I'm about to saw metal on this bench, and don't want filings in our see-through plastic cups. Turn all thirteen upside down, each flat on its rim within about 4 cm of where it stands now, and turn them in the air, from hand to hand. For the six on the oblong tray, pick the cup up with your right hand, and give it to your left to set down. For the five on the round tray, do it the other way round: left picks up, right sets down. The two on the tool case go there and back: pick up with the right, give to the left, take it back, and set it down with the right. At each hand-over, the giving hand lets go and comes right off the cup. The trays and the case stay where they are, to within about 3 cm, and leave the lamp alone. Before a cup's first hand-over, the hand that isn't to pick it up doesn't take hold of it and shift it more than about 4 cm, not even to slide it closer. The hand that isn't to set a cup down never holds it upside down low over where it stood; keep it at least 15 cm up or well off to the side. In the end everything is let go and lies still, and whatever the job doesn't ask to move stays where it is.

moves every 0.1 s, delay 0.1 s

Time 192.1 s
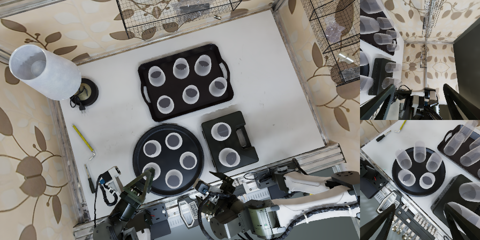C583 R522700216448578534551497586094 L480666232555504584500400504095

hold
hold
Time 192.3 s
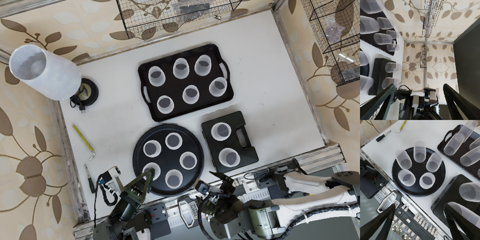C583 R522700216448578534551497586094 L480666232555504584500400504095

done
